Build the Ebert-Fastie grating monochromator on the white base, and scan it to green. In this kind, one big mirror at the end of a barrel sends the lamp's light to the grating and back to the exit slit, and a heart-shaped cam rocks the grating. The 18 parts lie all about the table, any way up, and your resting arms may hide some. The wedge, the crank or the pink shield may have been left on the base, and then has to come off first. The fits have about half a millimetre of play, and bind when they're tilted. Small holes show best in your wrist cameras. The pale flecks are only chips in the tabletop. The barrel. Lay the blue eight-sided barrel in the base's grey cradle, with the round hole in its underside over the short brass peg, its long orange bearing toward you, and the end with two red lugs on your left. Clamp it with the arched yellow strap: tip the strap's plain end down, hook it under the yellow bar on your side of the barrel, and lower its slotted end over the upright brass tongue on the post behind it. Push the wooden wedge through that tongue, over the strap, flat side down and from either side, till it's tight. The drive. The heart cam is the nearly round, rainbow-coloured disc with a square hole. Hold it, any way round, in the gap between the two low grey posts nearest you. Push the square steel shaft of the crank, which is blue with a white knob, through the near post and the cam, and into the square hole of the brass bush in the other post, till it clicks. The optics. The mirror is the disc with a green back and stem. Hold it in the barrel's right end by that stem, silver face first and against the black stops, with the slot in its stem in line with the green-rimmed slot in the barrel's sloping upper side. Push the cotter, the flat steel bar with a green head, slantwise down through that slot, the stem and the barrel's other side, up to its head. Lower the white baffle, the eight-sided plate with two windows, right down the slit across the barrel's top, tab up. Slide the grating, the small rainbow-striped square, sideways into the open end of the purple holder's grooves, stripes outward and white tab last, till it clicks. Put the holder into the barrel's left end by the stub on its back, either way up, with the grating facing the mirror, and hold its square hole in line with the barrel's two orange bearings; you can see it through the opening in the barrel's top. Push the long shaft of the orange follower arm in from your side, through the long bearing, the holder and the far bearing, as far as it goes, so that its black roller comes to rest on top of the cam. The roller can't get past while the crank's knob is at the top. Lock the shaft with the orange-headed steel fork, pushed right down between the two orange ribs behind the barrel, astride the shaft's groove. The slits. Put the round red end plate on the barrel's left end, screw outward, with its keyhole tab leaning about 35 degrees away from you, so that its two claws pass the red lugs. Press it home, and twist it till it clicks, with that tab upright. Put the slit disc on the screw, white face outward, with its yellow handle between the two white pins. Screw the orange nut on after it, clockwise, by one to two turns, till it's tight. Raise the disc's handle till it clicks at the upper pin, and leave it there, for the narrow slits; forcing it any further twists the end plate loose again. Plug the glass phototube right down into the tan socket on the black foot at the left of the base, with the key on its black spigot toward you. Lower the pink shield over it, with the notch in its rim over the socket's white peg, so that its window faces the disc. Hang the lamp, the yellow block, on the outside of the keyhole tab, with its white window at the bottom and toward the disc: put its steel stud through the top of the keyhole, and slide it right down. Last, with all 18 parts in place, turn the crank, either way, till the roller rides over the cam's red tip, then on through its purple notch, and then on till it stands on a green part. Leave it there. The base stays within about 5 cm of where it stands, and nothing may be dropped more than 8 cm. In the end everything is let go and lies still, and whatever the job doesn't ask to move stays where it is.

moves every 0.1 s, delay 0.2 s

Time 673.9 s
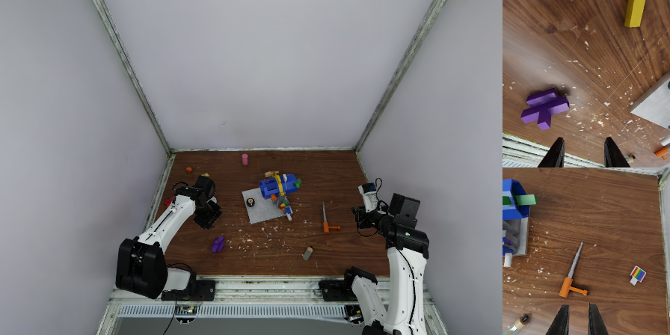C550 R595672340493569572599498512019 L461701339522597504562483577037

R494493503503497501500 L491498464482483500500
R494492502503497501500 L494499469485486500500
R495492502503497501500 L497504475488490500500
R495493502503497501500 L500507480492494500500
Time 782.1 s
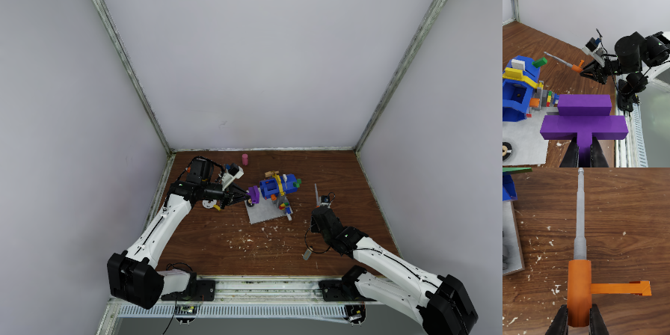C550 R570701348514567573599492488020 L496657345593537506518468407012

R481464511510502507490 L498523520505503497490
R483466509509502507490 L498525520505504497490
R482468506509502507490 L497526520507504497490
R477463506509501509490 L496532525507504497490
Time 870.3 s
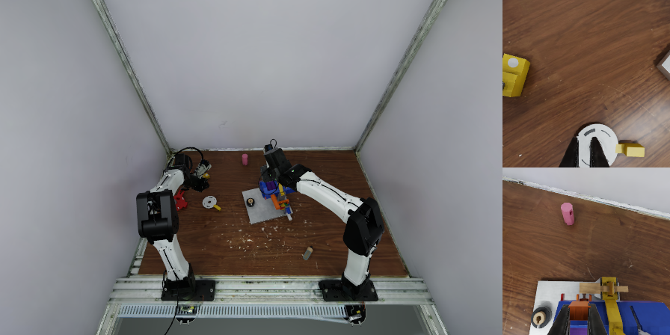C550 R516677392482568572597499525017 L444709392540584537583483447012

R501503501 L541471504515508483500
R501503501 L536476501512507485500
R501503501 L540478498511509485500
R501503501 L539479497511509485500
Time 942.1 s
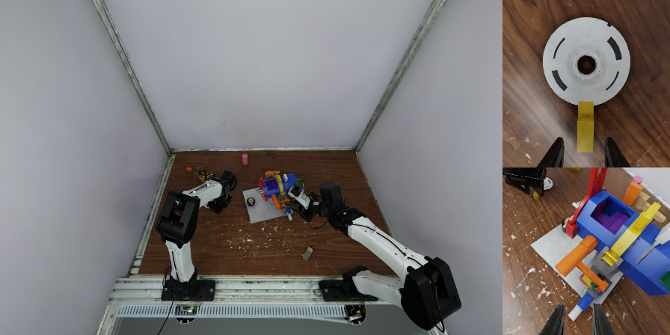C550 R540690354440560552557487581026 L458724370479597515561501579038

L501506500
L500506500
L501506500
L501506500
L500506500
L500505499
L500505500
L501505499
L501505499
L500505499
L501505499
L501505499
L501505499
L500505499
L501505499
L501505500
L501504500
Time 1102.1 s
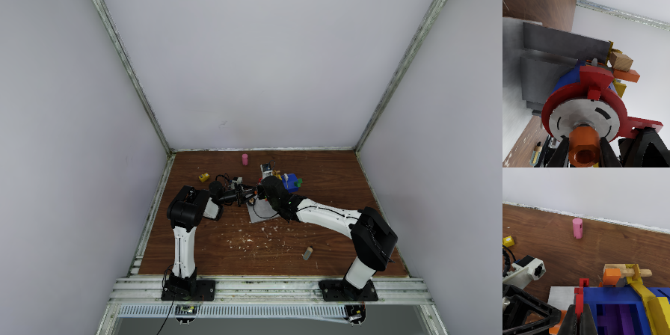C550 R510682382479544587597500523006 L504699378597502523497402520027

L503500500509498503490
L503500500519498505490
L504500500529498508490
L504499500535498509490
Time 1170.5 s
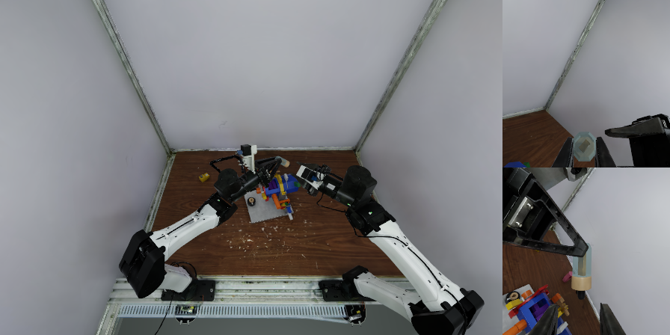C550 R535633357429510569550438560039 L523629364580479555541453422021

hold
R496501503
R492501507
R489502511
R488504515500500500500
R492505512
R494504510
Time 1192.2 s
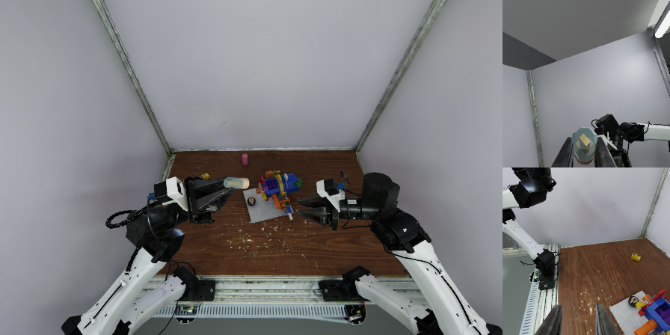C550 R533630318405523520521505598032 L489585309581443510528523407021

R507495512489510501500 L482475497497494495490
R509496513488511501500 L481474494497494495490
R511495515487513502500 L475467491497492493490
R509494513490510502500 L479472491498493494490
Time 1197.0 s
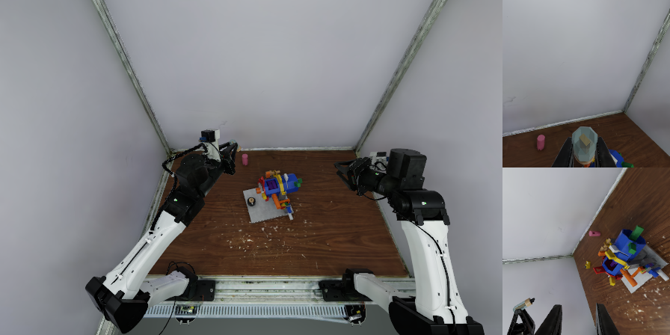C550 R569628355460550576539585465032 L486617370545500589587480456021

R507512516499514498500 L514532510496502508490
R503518519500515496500 L514533508496502508490
R500523522501517495500 L516538508495502509490
R505512518503515495500 L514530507497502507490
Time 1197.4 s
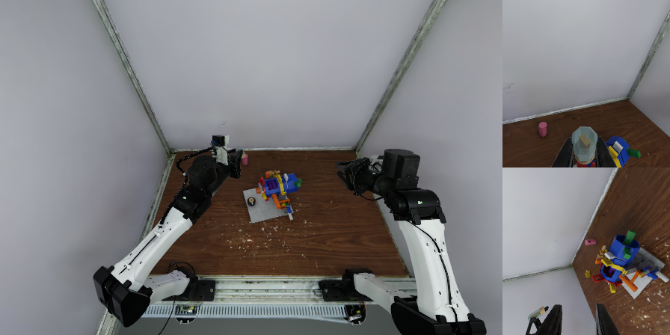C550 R570632357468554578534583456032 L489629373545510589588483457021

R499509518507512492500 L513530506497502507490
R490511517510508489500 L512531506497502507490
R480520517510504486500 L515536506497503508490
R488512515509505489500 L513528506498503507490
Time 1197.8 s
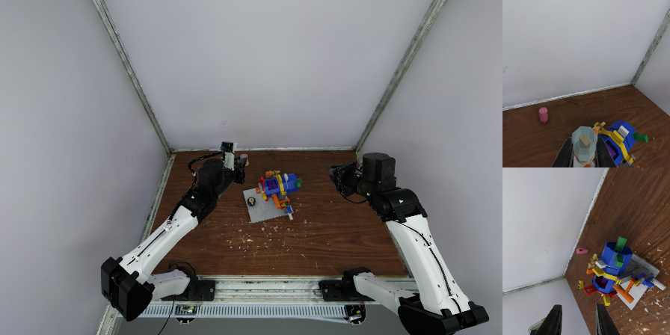C550 R567641361477557579535580452032 L492641375545520587589486457021

R490505514511504489500 L513528505498503507490
R486505513512501488500 L512527504499503506490
R477514510511497485500 L514535503498503507490
R483510509509498488500 L512528503498503506490
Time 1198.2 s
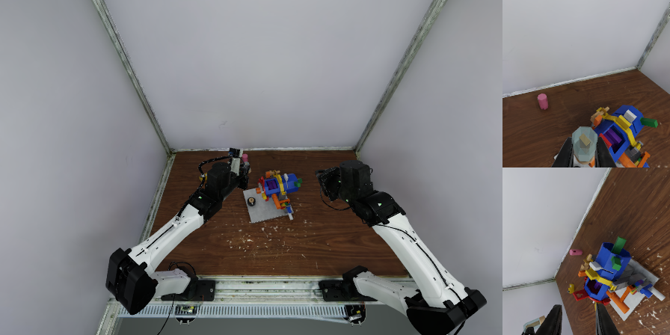C550 R559648363482556581544578456032 L495652375545530584589489456021

R482509507510498487500 L511528502499503506490
R479510505511496486500 L510527500499503506490
R475515503511495485500 L510531499499503506490
R474518501511494485500 L510533499498504506490
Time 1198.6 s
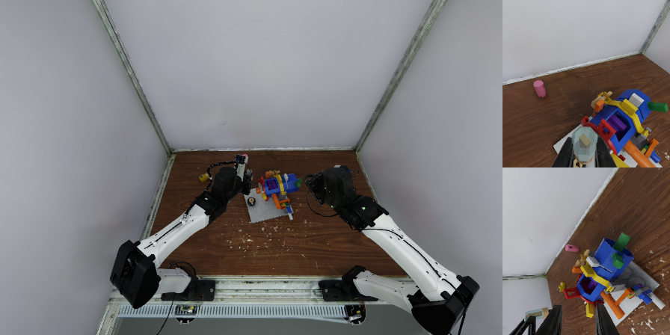C550 R551655363482554582556575464032 L497664375544538582589492455021

R474517500512493485500 L509530500499503505490
R476514500512493486500 L509523500500503504490
R475514498512493486500 L509520500501503504490
R474515496512492485500 L508518500501503503490
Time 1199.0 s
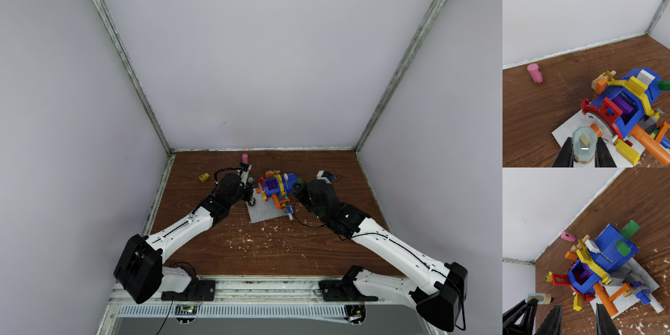C550 R541664360479552583569568475032 L498676374543546578589495454021

R476514495511493486500 L507516500502503503490
R477516494512493486500 L506517500502503503490
R477517493512492486500 L506518499502503503490
R479515493511493487500 L506516500502503502490
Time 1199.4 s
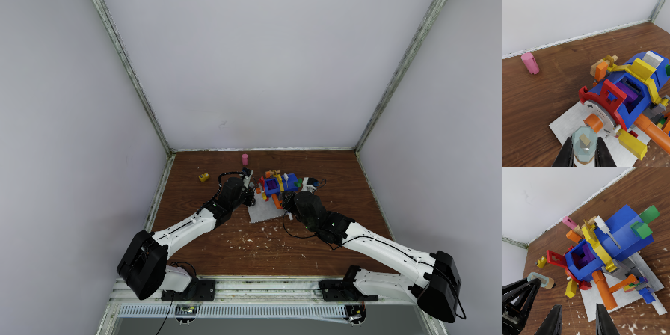C550 R532672356475549583580559489032 L498683372542549576588497453021

R479516491512492487500 L506517499502503502490
R479517490512491487500 L505518498502503501490
R482516490511492488500 L505516499502503501490
R482518490512491488500 L506519500502502501490
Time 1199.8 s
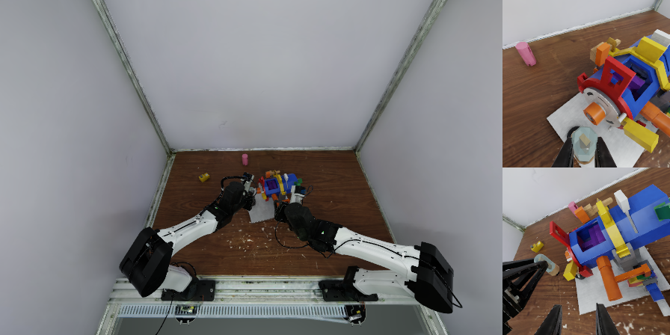C550 R524681351471547583588548503032 L498690371542552575588499452021

R481518489513491488500 L507521502503502500490
R484516490511492489500 L507518503504502499490
R483518489512491488500 L506510503504502499490
R484519489512491488500 L507497505505502498490
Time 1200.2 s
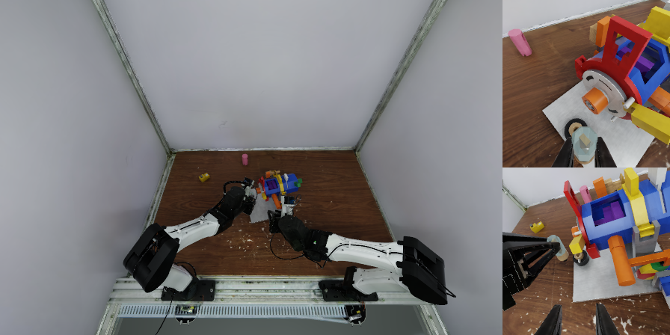C550 R518690346466546582592536518032 L498698370541554573588499452021

R486517490511492490500 L507491506505502498490
R487521491511491489500 L507493504504502499490
R488520493512491491500 L506495504504502499490
R488522493512491491500 L506495503504502500490
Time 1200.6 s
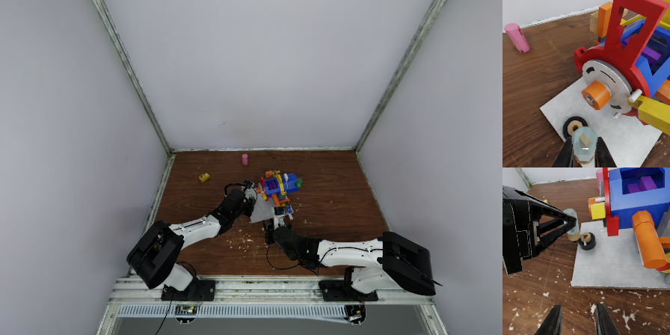C550 R513699340462546580592522531032 L498700370541553574588499452021

R490520497510493493500 L505496503503502500490
R491511502509495497500 L505497503503502500490
R493507505508497499500 L505497503503502500490
R494506505507497500500 L505497503503502500490
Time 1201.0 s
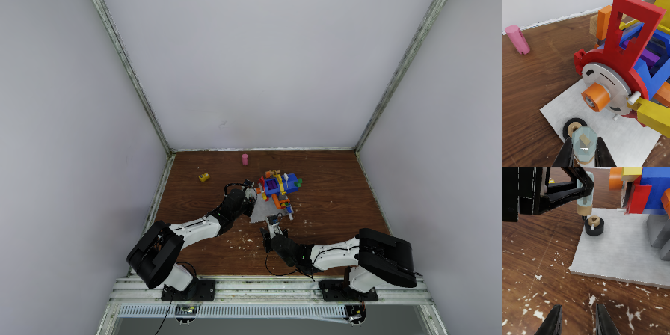C550 R511710338459545579590510542032 L498700370541553574588499452021

R496505505506498500500 L505497502503502500490
R496504505505498500500 L505497502503502500490
R497504504504498500500 L504498502
R498505504504499499500 L504499501
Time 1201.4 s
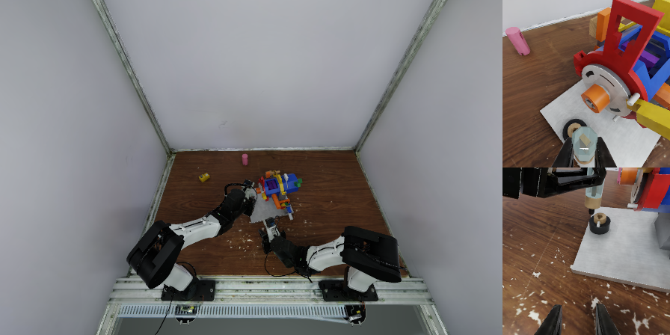C550 R509713338456543579589506546032 L498700370542552575587499451021

R499506504503499499500 L504500501
R499506504503499499500 L504500501
R500503504 L504500501
R501501503 L504500501
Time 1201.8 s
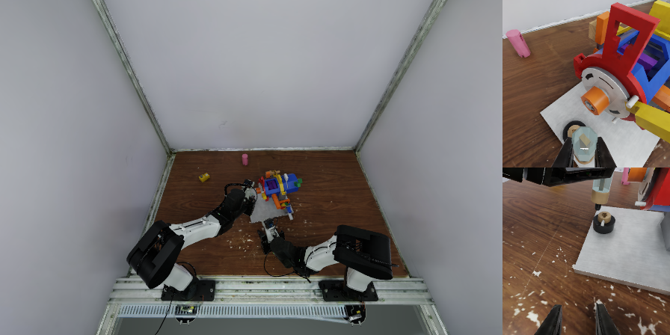C550 R508715338455542579588505548032 L498699370542551575587500451021

R501499503 L504500501
R502500503 L503500501
R502501503 L503500501
R502501503 L503499500
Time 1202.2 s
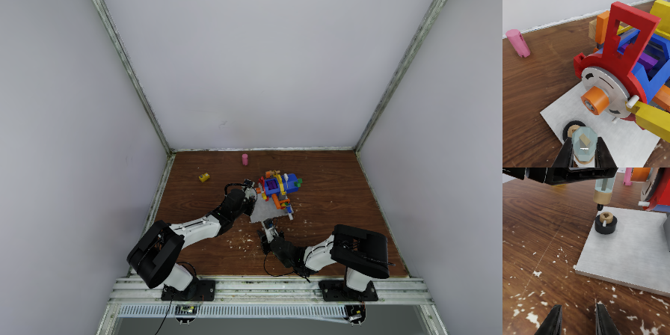C550 R508716339454541579587505549032 L498699370542551575587500451021

R503501502 L503499500
R503501502 L503499500
R503501502 L503499500
R502501503 L503500500
R502501503 L503499500
R502501502 L503499500
R502501503 L503499500
R502501503 L503500500
R502501503 L503500500
R502501503 L502500500
R502501503
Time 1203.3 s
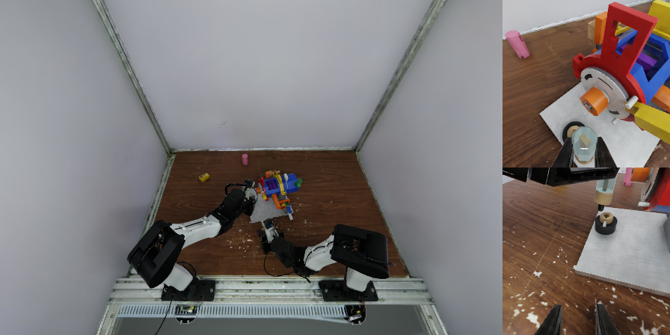C550 R508716339454541579587505549032 L499699371542551575587500451021

R502501503
R502501503
R502501502
R502500502
R502500501
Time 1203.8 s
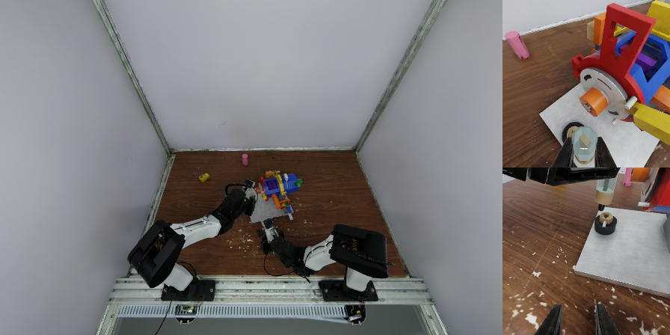C550 R508716339454540579587504549032 L499699371542551575587500451021

R502500501
R503500501 L500502502501501499490
R503500501 L499503505503500498490
R503500501 L498504507505500498490
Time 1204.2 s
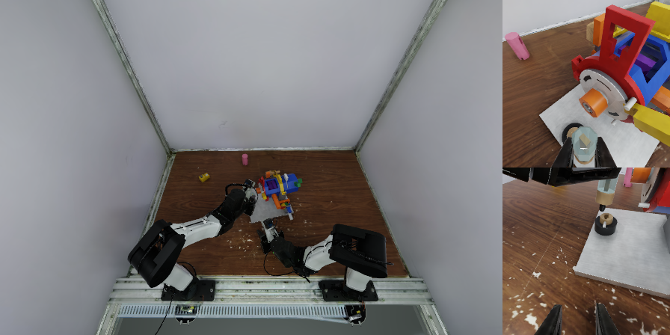C550 R508716339454540579587504549032 L499699371543550575587501450021

R502500501 L497503509506500497490
R502500501 L497500511508500496490
R502500501 L496497513509500495490
R502500501 L496496513509500495490
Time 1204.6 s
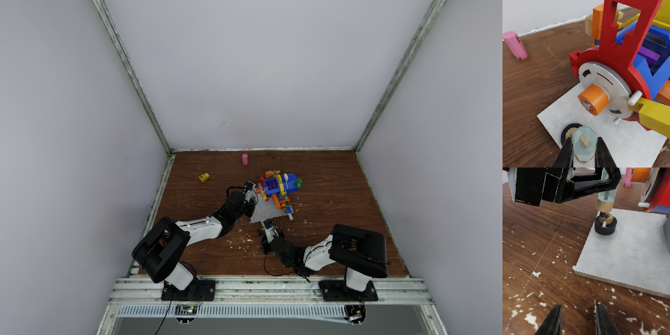C550 R508716339454540579587504549032 L499702371543548576586502450021

R502500501 L497494512509500495490
R502500501 L498492510507500495490
R502500501 L498494509506500496490
R502500501 L497496508506500496490
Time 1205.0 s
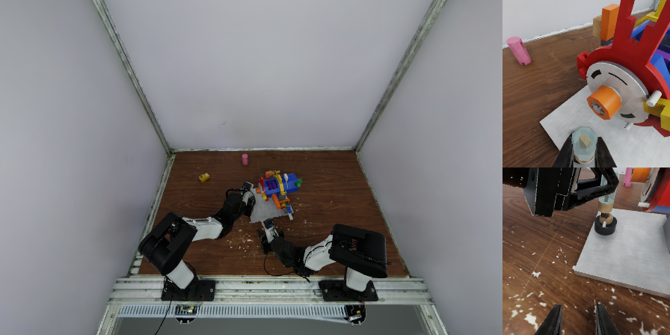C550 R508716339454540579587504549032 L498704374545542579587502450021

R502500501 L497501506504500497490
R502500501 L497504504503499498490
L498500504
L498497504
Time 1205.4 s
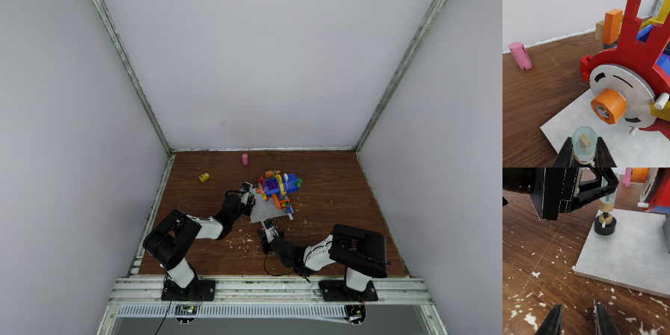C550 R508716339454540579587504549032 L498705375546538580586502450021

L498497503
L498498503
L498499502
L497500502
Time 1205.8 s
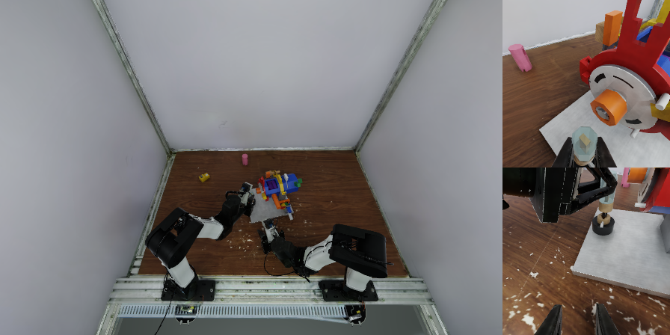C550 R508716339455540580588503548032 L498705376546536581586502450021

L498500502
L497500502
L498500502
L498500502
L497500502
L497500502
L497499502
L497499502
L497500502
L497500502
L497500503
L497500502
L497500503
L497500503
L497500502
L497500503
L497499503
L497499502
L497499502
L497499503
L497499502
L497499502
L497499502
L497499502
L497499502
L497499502
L497499502
L498499501
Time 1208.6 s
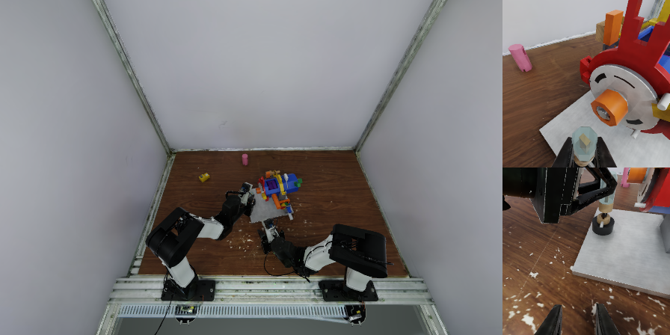C550 R508716339455540580588503548032 L498705376546536581587502450021

hold
hold
L500500500
hold
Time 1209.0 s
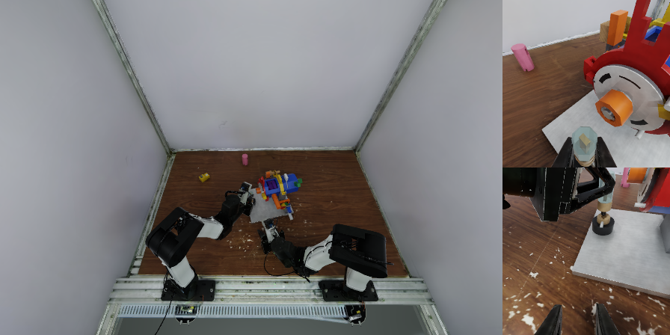C550 R508716339455540580588503548032 L497705376546535582587502451021

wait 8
L501501500
L501502500
hold
hold
hold
hold
